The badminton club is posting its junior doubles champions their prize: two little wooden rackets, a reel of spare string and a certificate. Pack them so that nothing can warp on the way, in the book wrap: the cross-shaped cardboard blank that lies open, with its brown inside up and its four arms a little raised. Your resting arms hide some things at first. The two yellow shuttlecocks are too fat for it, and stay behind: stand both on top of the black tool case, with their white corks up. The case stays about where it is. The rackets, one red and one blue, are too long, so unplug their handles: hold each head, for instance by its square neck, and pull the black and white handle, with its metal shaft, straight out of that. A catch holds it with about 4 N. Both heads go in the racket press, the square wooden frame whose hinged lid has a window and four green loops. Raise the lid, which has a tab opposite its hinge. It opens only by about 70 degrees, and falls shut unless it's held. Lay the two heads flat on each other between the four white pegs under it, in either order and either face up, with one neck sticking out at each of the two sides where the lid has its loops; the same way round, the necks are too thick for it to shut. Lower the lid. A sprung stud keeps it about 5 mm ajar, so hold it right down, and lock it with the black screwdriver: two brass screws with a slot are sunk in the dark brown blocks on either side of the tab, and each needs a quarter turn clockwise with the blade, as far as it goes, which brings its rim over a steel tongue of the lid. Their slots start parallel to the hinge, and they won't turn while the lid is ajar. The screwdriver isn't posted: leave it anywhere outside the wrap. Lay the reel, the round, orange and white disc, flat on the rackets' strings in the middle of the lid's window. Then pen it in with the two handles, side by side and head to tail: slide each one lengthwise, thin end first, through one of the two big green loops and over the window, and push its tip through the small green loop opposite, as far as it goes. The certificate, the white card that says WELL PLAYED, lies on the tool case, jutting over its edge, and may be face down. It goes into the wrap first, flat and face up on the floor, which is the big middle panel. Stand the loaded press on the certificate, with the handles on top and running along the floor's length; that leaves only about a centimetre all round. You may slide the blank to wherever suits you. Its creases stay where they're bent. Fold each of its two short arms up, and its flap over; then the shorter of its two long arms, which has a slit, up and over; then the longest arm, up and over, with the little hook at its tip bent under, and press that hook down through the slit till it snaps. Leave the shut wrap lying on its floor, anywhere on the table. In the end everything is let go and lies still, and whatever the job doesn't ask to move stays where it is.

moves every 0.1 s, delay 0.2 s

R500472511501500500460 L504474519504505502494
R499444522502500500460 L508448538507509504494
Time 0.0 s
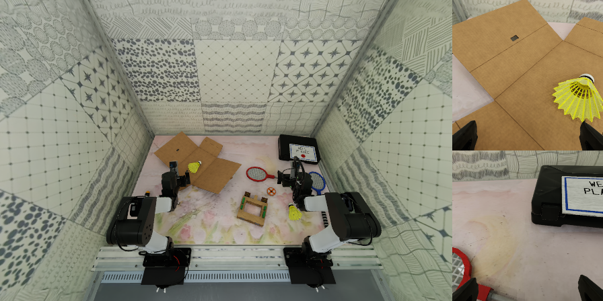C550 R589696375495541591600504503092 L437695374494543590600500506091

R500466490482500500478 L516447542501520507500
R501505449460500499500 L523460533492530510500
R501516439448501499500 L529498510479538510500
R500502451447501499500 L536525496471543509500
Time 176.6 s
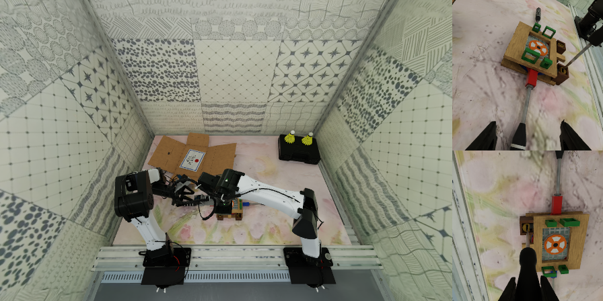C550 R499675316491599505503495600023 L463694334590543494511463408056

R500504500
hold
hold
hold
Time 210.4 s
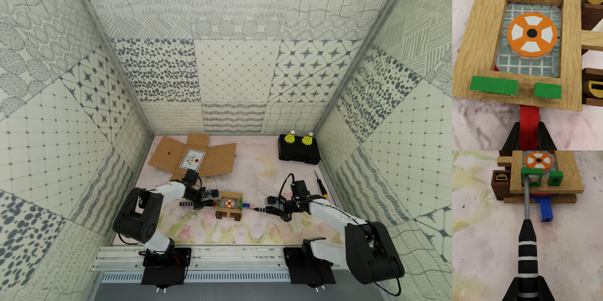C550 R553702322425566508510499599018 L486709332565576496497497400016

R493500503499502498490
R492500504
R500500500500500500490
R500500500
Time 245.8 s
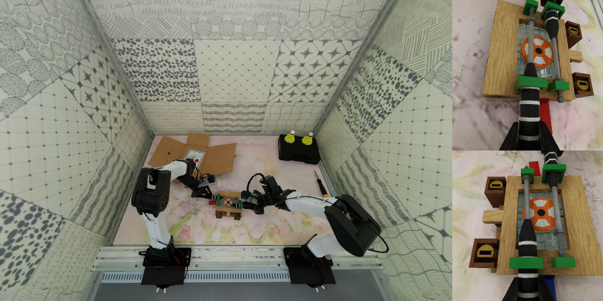C550 R525703328427568504506501600018 L484702339571565471490470405018

R520528488494502489490 L508500501
R520528488494502489490 L511500501
R520528488494502489490 L514500501
R520528488494502489490 L515500501
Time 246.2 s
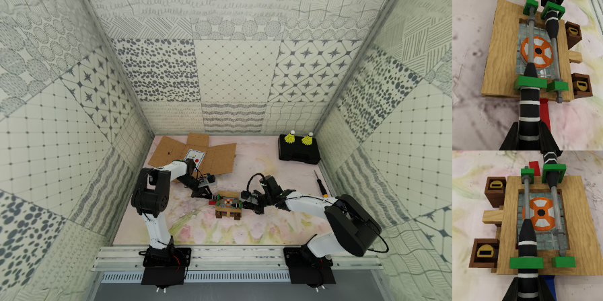C550 R525703328427568504506501600018 L484702338570565471491469406018

R520528488494502489490 L517500501
R520528488494502489490 L512499501
R520528488494502489490 L507499501
R520528487494502489490 L508499501
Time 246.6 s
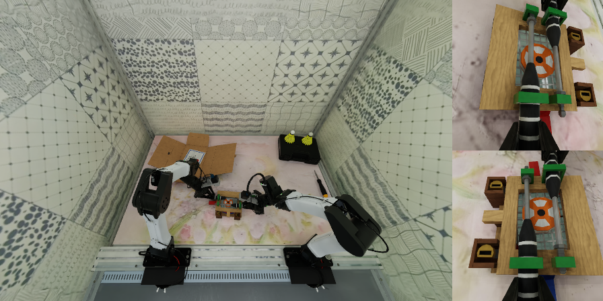C550 R525703328427568504506501600018 L488702338570566471490469405018

R520528488494502489490 L510499501
R520528488494502489490 L509499501
R520528488494502489490 L508499501
R520528488494502489490 L509499502
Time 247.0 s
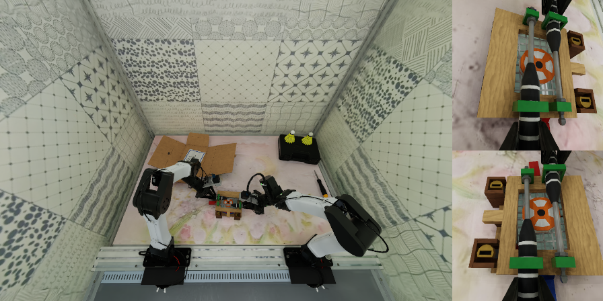C550 R525703328427568504506501600018 L489702338570566471491469406018

R520528488494502489490 L508499502
R520528488494502489490 L508499502
R520528488494502489490 L508499502
R520528488494502489490 L508499502
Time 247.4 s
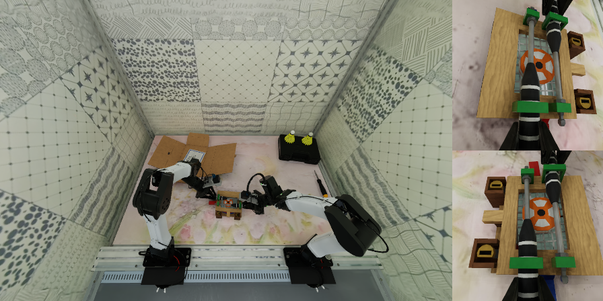C550 R525703328427568504506501600018 L489702338570566472491468406018

R520528488494502489490 L508499502
R520528488494502489490 L508499502
R520528488494502489490 L508499502
R520528488494502489490 L508499502
R518526489494502490490 L506499501
R516523490495502491490 L505499501501501499490
R512518492496501493490 L503499500500500499490
R507512495497501495490 L502499500
R504507497498501497490 L502499500
R501503500500500499490 L502499500
R501503500 L502499500
R501502500 L502499500
R501502500 L502499500500500500515
R501502500 L502499500500500500515
R501503500 L502500500500500500512
R501503500 L499501502
R501503500 L497502502
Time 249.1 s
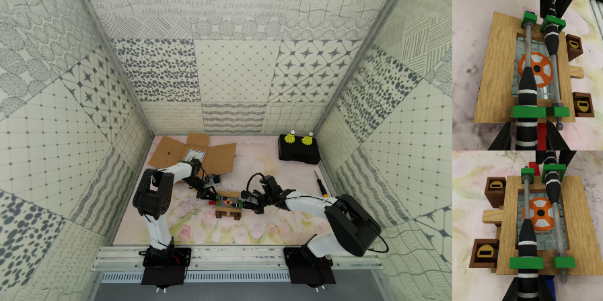C550 R525702328427568504506501600018 L491702337570565471490468406032

R501503500 L497502502
R501503500 L497502502
R501503500 L498501501
R501503500500501500517 L498501500
R501503500500501500517
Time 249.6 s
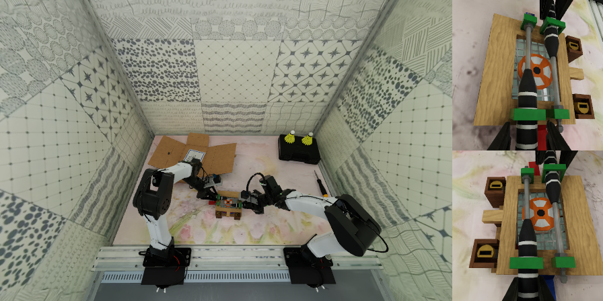C550 R525702328427568504506501600018 L491702337571565471490468406032

R501503499500500500513 L498494500
R500499497 L498488500
R499496496 L497475500
R499495496 L497464501
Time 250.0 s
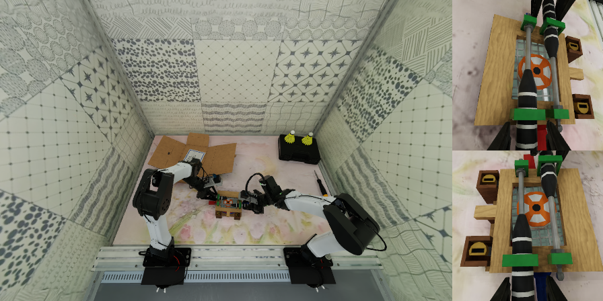C550 R526704329429570506508500600033 L491701337571565471490469405032

R500486496 L487464509508500503517
R500477496 L477469515516500506517
R501463497 L458484519526500512509
R501452499 L446496523533501518500
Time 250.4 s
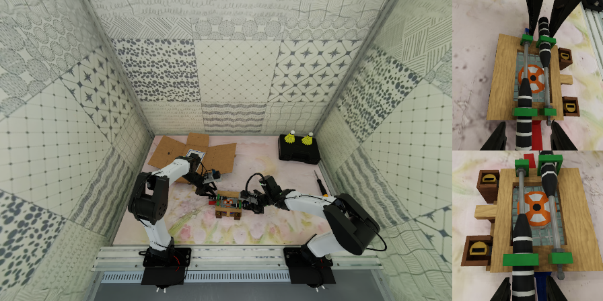C550 R526703329429570505508501600033 L488690340570568478492477403048

R501457498 L437504525538500524500
R503469495 L433511527540499528500
R500485493496498499523 L431511531540498531500
R496492495496498498523 L429508535540496533500
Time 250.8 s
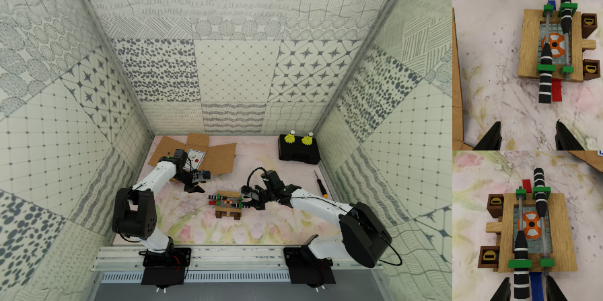C550 R526691330428569507508498600033 L471688345557582506496509401048

R483494501498499496512 L429508532535495535500
R472498506498500493500 L429509526531493537500
R465502509498501491500 L440509519522494532500
R465502512498503489500 L451508514516494526500
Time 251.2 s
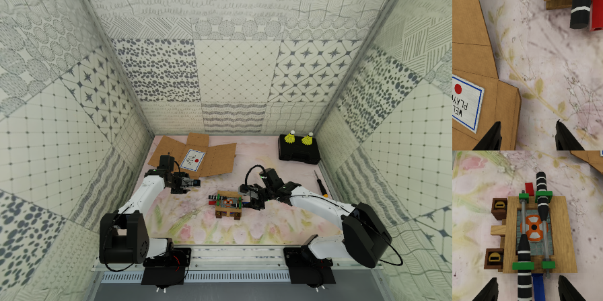C550 R521690329431572504506500600056 L451691350529588537493540409048

R473501512499504491500 L468502514510496517500
R481500509499504492500 L481499512507498511500
R493500505499503495500 L489497511505499507500
R498500502499502497500 L492498509504499505500
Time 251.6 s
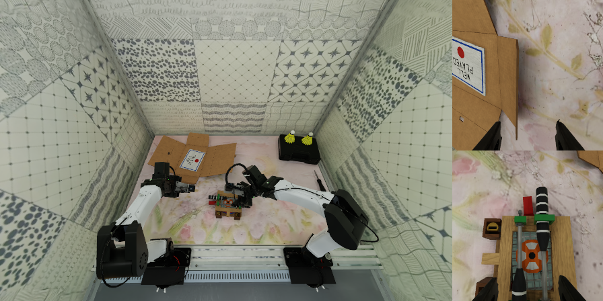C550 R510691333437578504507500600056 L440694351511588546488547413048

R501499501 L494498507503499503500
R500498501 L495499506503500503500
R500497500 L496499505502500502500
R499497500 L497500503
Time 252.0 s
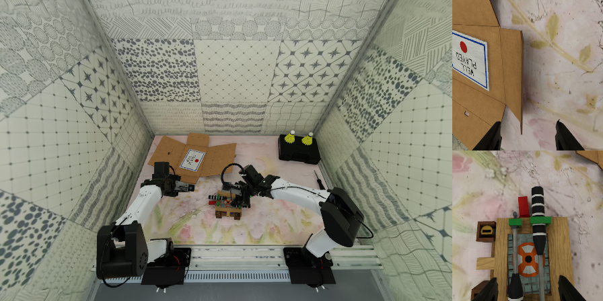C550 R510692333440579505509500600056 L439693353508587548487549414048

R499497500 L498501502
R499497501
hold
hold
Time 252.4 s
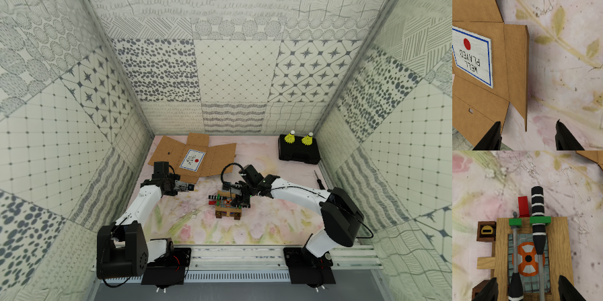C550 R510691333440580505509501600056 L438693354507586550487551415048

L501502499
L501502499
hold
hold
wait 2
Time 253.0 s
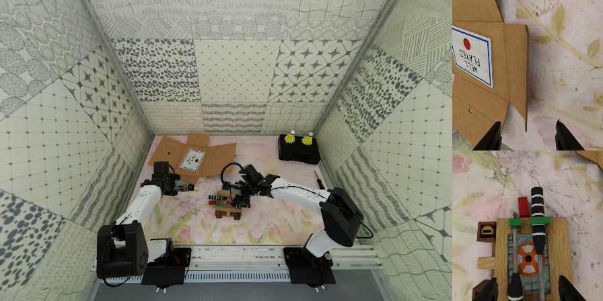C550 R510691333440580505509501600056 L438693354507586550487550415048

hold
R497503500 L501504503
R495508500 L502507506
R492514501 L503513512
R490517501 L504513516
R490517501 L503512516
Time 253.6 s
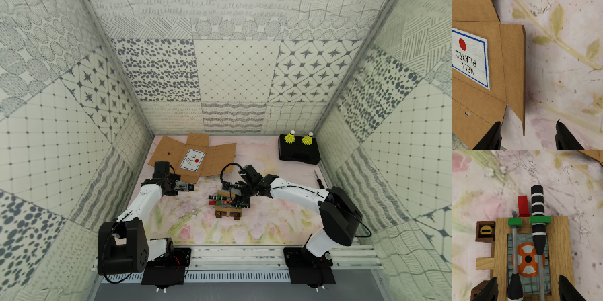C550 R509693334440580504509502600056 L438696354507588548487548414048

R493516500 L504509515
R497515499 L503507513503499500500
R499514497 L503506511
R500514496 L503506509
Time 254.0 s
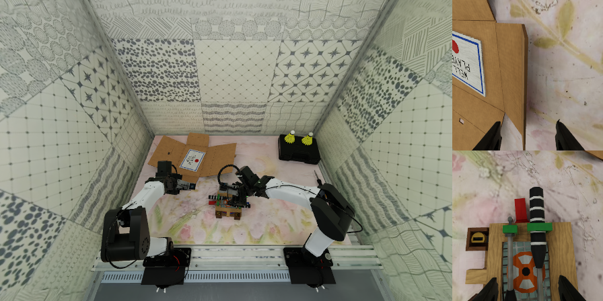C550 R506697335439579504509501600056 L439700358507588548487548413048

R501513496 L502505507
R501514496 L502505507
R502514496 L502506507
R502513496 L503505506
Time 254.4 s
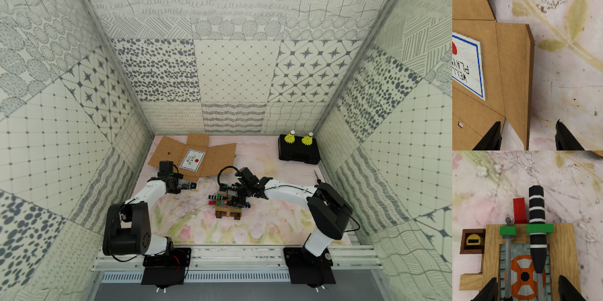C550 R506699335439579505509501600056 L439703360506587548487549414048

R502511496 L503502504
R502508496 L502500503
R503508496 L502499502
R503508495 L502499502
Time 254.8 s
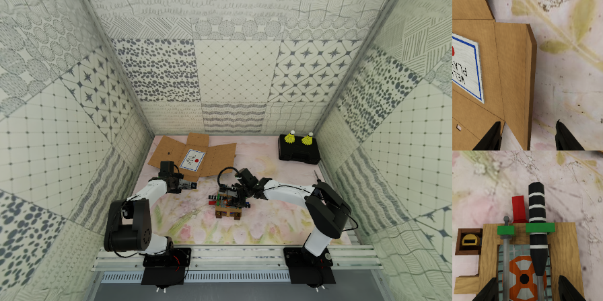C550 R506700335439579505509501600056 L439704361506587549487549414048

R503508495 L502500501
R503506496
R501503499
hold
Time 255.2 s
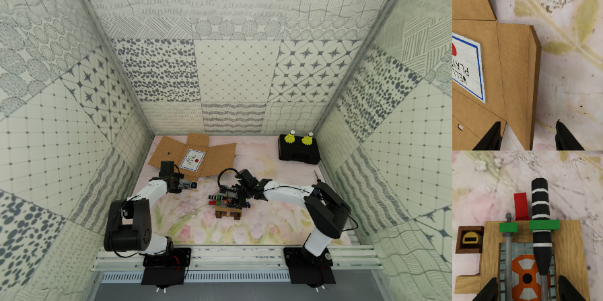C550 R506702334439579504508502600056 L439704361506587549487550414048

hold
hold
hold
hold
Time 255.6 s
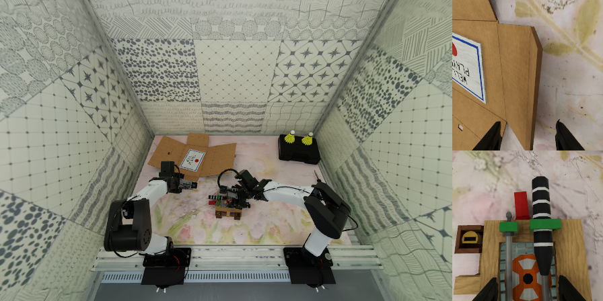C550 R506702334439579505509501600056 L439704362506587549488550414048

R501501500 L500500500500500500460
R501502499 L500500500500500500460
R501502499499500500471 L500500500500500500470
R500501500500500500471 L500500500500500500491
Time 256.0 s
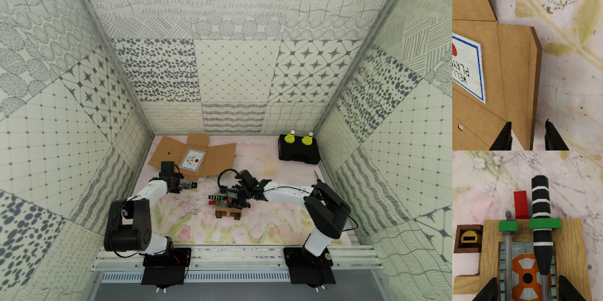C550 R506702334440580505509501600056 L439704361506587549488550414009

R499500501500500500484
R500500501500500500489
R500500501500500500489
R500500501500500500489
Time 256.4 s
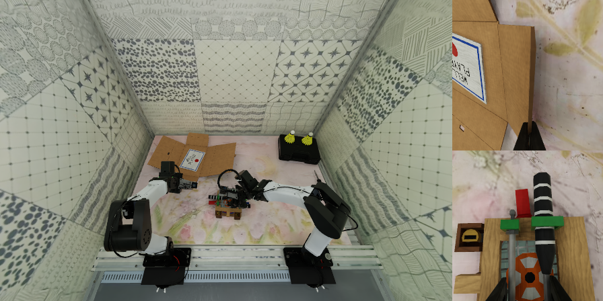C550 R507702333440580504509501600039 L439704362506586550487550414002

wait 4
R501495501
R502489501
R505477501
R508466500500502500490
R516454501500511500490
R524444504501520502490
R530435510504532505490
R535434514506540506490
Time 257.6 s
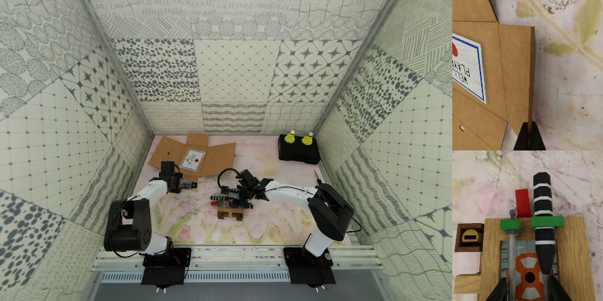C550 R512698332446584505515504599039 L439704362506586550487550414002

R541440515505545505490
R543445517504547504490
R549452521503546504490 L503500497
R554455524504545504490 L506500495
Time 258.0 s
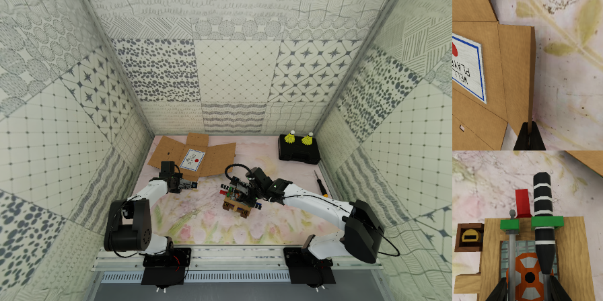C550 R523683334452583529552500586039 L439704362506586550487550414002

R557454528506542505490 L514500490498499500498
R560452533508541505490 L521500484497499500498
R559449534510539506490 L532499476496499500498
R558448534511537506490 L537498471495498500498
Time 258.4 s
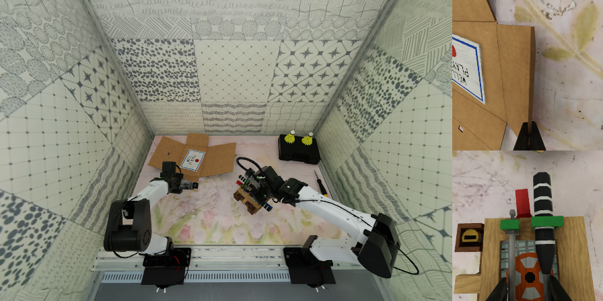C550 R541678338470586542581500558039 L443704360506587549488549414002

R547452528511530506490 L541497468494497500498
R537456523511524505490 L540497468494495501498
R520462516511515505490 L538498467494494501498
R509465512511509505490 L537497467495493501498
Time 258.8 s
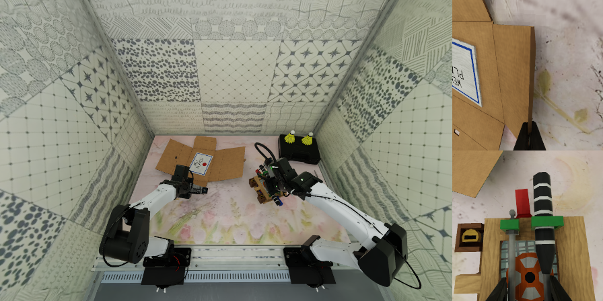C550 R557673345486586550596498529039 L457704351506590543486544411002

R503466511512505505490 L536497468495492501498
R502466511512504505490 L536496469495492501498
R501465512513503505490 L537494471495492501498
R501465512513503505490 L538494473495492501498
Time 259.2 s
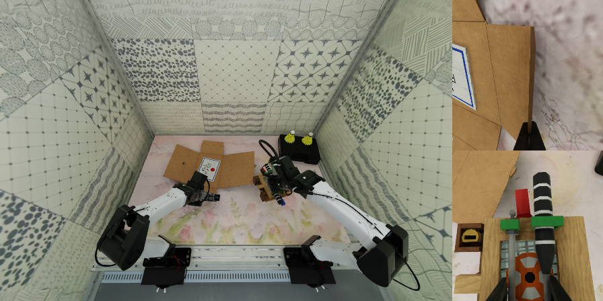C550 R559673345489586549597498525039 L471705340504593538488538408002

R501469512512503504490 L539494474495492501498
R501478510509502503490 L539495474495492501498
R500491507505501502490 L539495473496492501498
R499499504 L540495473496493501498
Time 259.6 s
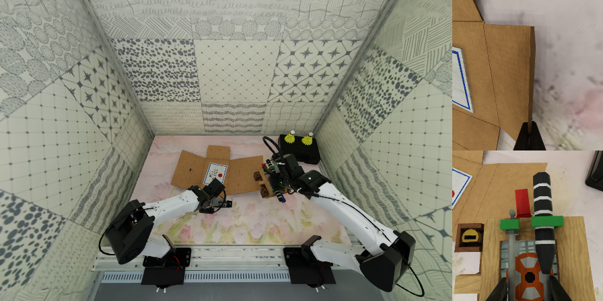C550 R559664348487581558597500523039 L485704330501595532492532406002

R499501502 L540495473495493501498
R498502501 L540495473495493501498
R499503500 L532496478496494501498
R499503499 L524496482497495501498
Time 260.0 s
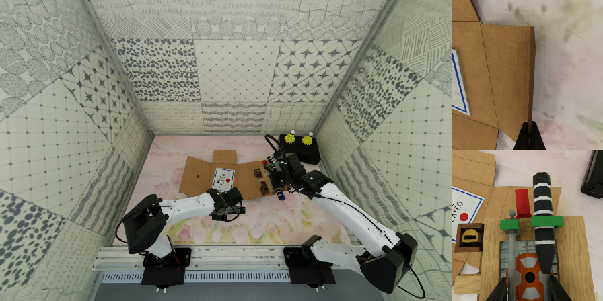C550 R559663349487579559598500522039 L499704321499596527496527404002

R499503499 L512496490498497500498
R500504498 L506496495
R500504498 L502497498
R500504498 L502496499
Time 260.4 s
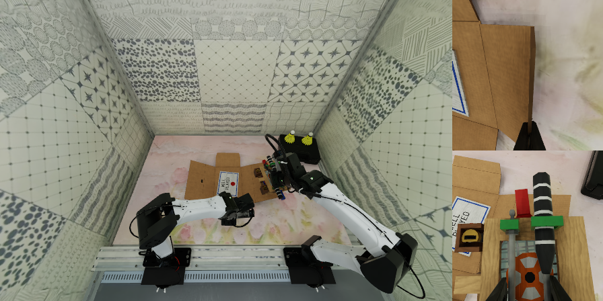C550 R559663349486579560598500522039 L505704317498597525500525403002

R500504498 L502496499
R500503499 L502496499
L502497500
L502498500
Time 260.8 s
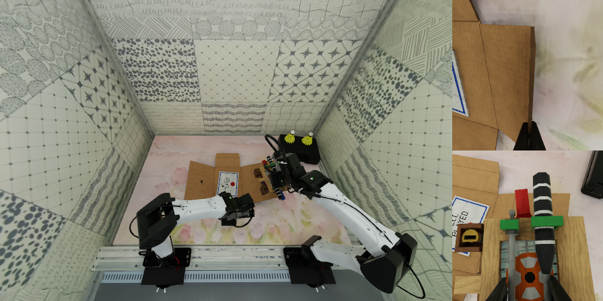C550 R559664349487579559598500522039 L505703317498597524500524403002

L502499501
L502499501
L502499501
L502499501
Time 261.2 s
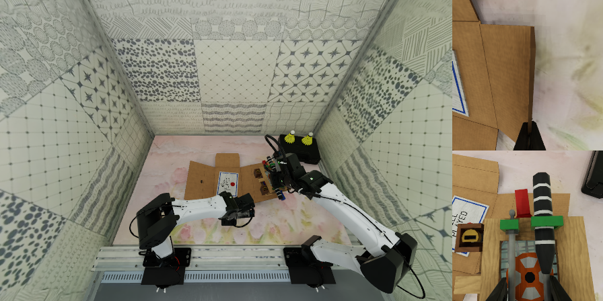C550 R559664349487579559598500522039 L505703317498597524500524403002

L502500501
L502500501
hold
L501500500500500500524
L501500500500500500524
L500500500500500500517
hold
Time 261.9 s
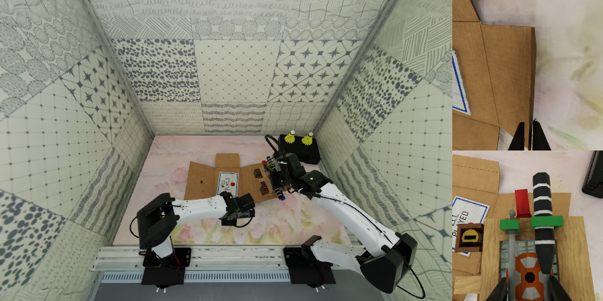C550 R559664349486580559598501522039 L506703316498597524500524403024

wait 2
L499499500
L499496499
L499482496
L500468493
L505451511497496494475
L507440529494492487475
